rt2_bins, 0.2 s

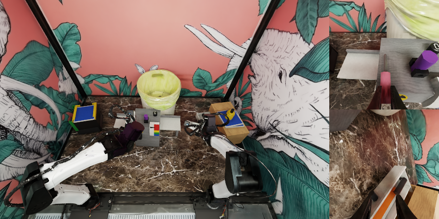R 403 -276 106, 73 8 -67, 66 -31 68, 36. L 315 104 237, 87 0 -50, 0 -100 -1, 14. Camera -122 -35 904, 63 -3 -77, -1 -100 3

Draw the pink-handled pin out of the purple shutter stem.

0 135 131 127 138 143 106 157 132 129 121 129 129 129 255
